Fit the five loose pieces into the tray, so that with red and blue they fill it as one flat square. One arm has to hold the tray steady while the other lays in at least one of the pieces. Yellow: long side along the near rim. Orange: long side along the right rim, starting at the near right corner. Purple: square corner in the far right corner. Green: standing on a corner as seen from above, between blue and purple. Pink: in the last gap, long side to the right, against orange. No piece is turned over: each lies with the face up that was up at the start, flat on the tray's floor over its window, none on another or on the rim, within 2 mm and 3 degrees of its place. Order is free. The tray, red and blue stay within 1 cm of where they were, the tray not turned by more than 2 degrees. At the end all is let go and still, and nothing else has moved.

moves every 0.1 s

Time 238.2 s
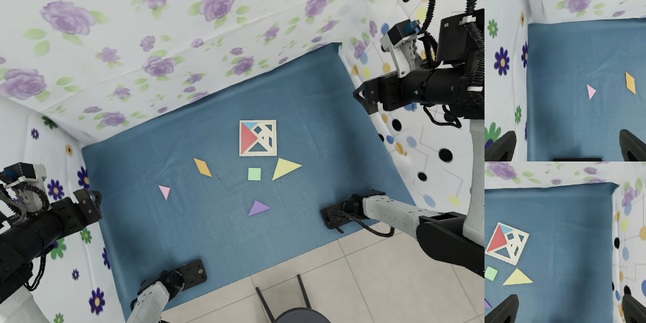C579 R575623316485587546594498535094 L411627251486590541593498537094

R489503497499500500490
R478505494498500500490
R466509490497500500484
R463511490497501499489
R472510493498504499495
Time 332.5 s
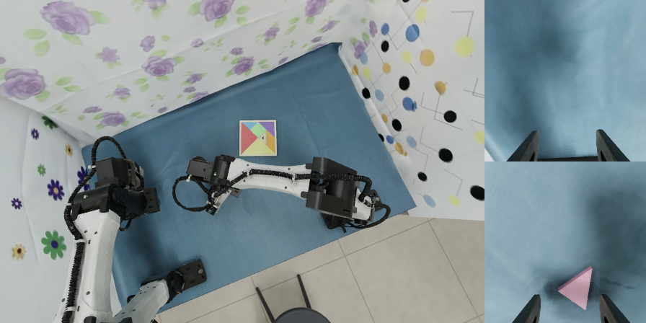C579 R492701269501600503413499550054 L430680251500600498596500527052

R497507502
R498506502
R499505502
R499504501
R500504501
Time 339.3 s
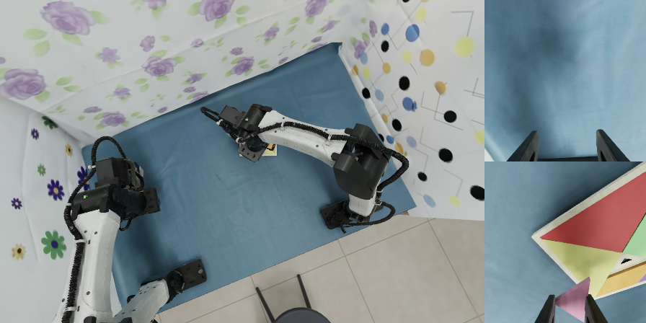C579 R513693294511599497556497583027 L430680251500600498596500527052

R499489523505531507500
R498491523505531507500
R497493523505531507500
R496493524506530507500
R495495525506530507500
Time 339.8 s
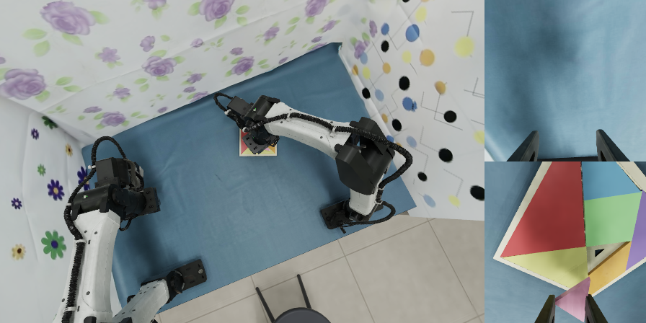C579 R517694300511599495582494557027 L430680251500600498596500527052

R496497524506530507500
R496499524506531506500
R495501522505529506500
R493502521505526506500
R492503519505523506500
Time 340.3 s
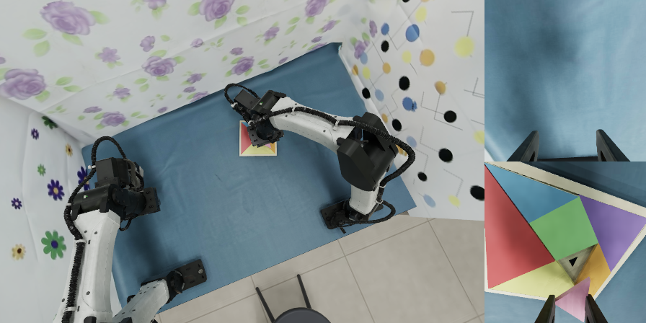C579 R520696304509599494596493528027 L430680251500600498596500527052

R491502515504517505500
R491503514504515505500
R491504514504515505500
R492507514504516504500
R492507515503517504500
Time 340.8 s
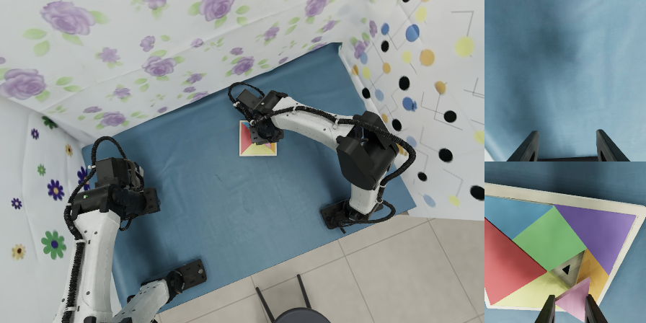C579 R520698305507600495599493512027 L430680251500600498596500527052

R491505514503513504500
R492505513503509504500
R492505511503506504500
R492504510502505503500
R491503511502504503500
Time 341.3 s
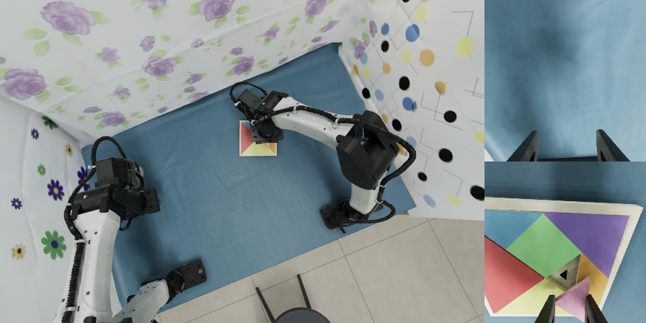C579 R520699306507600495600494505027 L430680251500600498596500527052

R491502511502504503500
R491501511502503503500
R491498510503502504500
R492496507502501503500
R494496504
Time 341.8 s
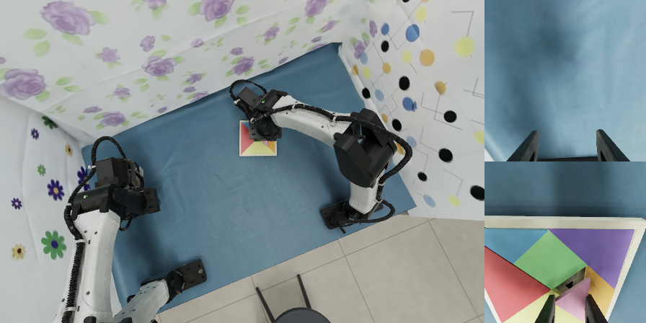C579 R518700309504600496600496502027 L430680251500600498596500527052

R497497502
hold
R503502498
R503502497
R503502497
R503502498
R503502498
R502502498
R502501498
R502501498
R502500498
R502500498
R503503499500501500500
R505505500
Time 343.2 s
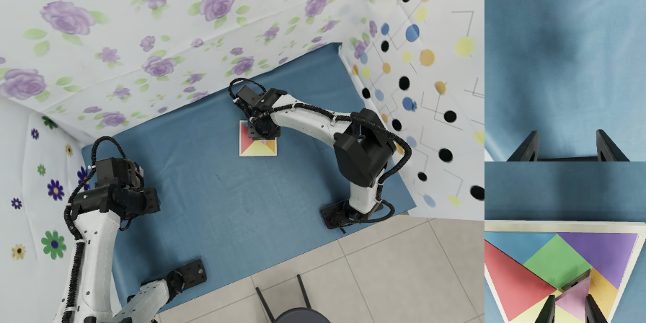C579 R518699309503600497600497502027 L430680251500600498596500527052

R505506501500502499500
R502504503
R499502503
R499502503
R499501503
R499501503
R499501503
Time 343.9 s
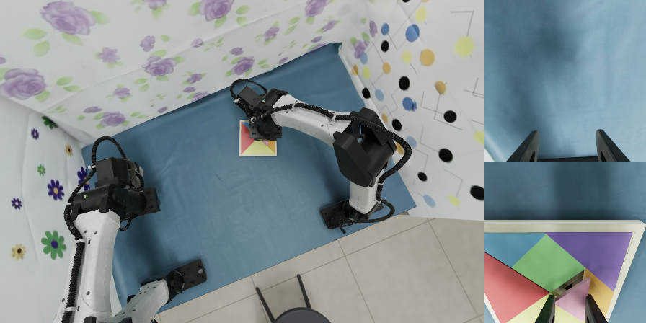C579 R519700309504600496600496500027 L430680251500600498596500527052

R499501502
R499501502
hold
hold
hold
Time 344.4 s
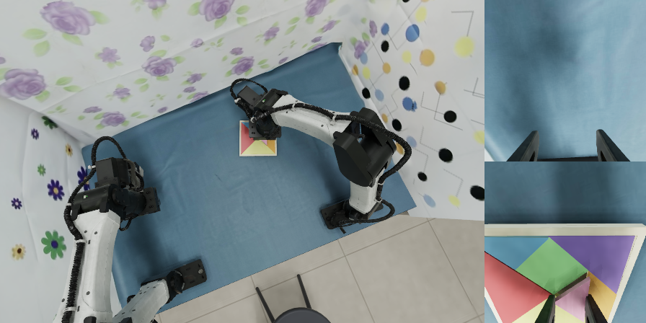C579 R518700309503600497600497500027 L430680251500600498596500527052

hold
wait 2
R501500500500500500514
R501500500500500500509
hold
hold
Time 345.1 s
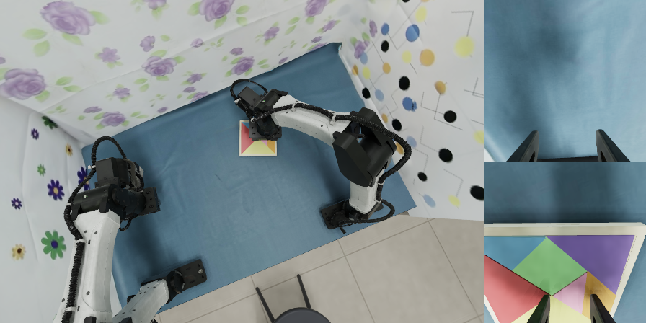C579 R519701309504600496600496500036 L430680251500600498596500527052

hold
hold
hold
hold
hold
R499500500
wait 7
R499495500
R499491500
R499483500
R499475500
R503466497500500500515
R508460493501500501515
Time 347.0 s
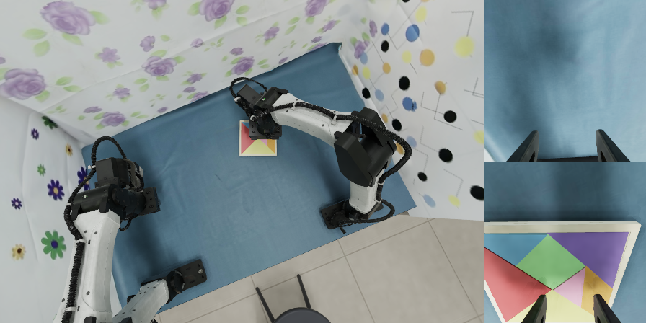C579 R519699309504600496600496500043 L430680251500600498596500527052

R512463489501500501508
R513466488
R515476487
R515485486
R513487488
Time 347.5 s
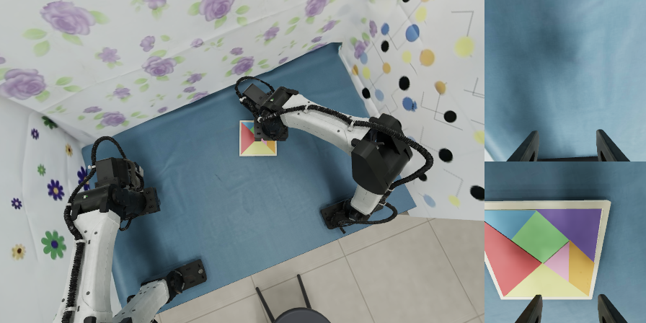C579 R522693306504600496600496500050 L430680251500600498596500527052

R511485490
R510483491
R510483491
R507484493
R505485495
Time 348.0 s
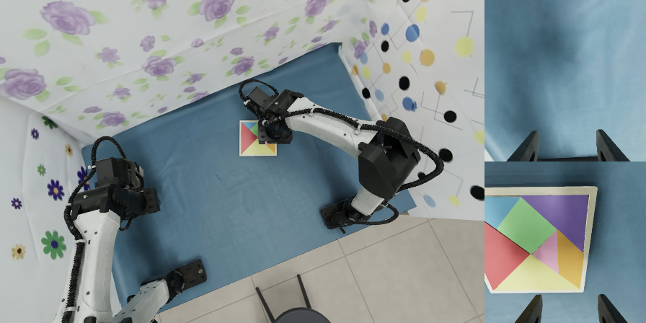C579 R525692304504600496600496500050 L430680251500600498596500527052

R503486497
R503487497
R503487497
R503487497
R503488497
R503493497
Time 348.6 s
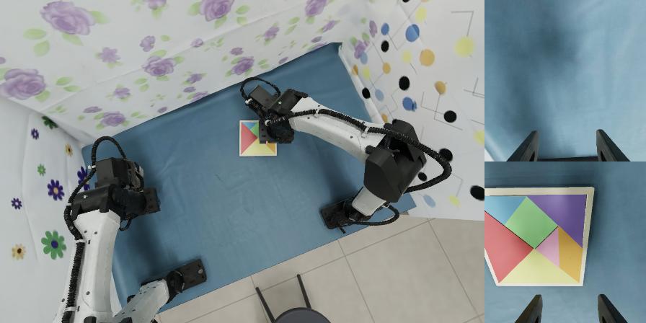C579 R525689304503600497600497500050 L430680251500600498596500527052

R503498497
R502501498
hold
hold
hold
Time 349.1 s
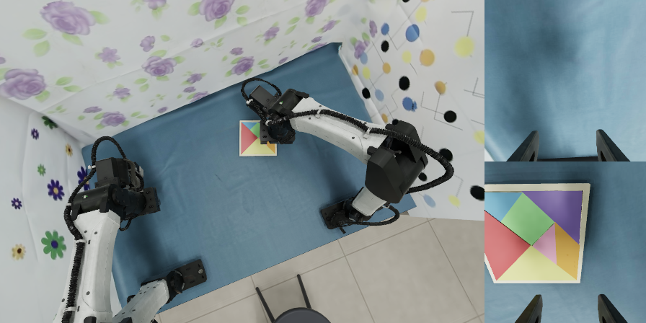C579 R526688303503600496600497500050 L430680251500600498596500527052

hold
hold
hold
hold
hold
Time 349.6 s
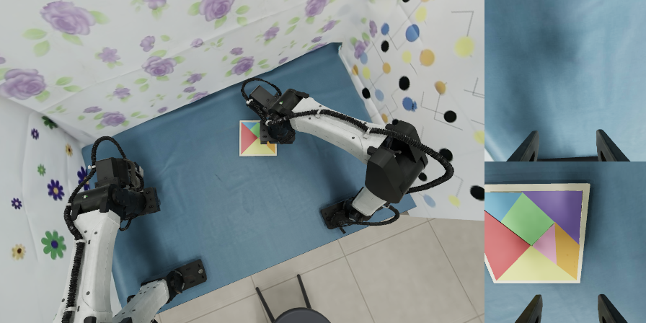C579 R526688303503600497600497500050 L430680251500600498596500527052

hold
hold
hold
hold
hold
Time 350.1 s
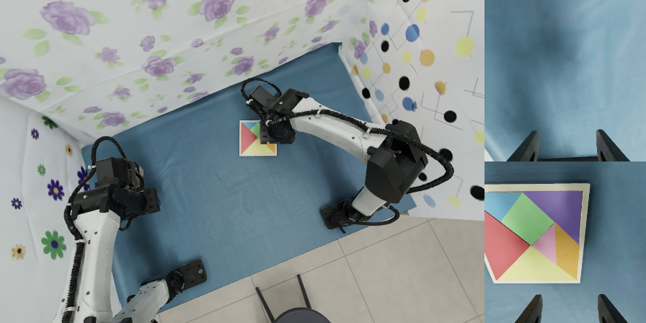C579 R526688303503600497600497500050 L430680251500600498596500527052

done
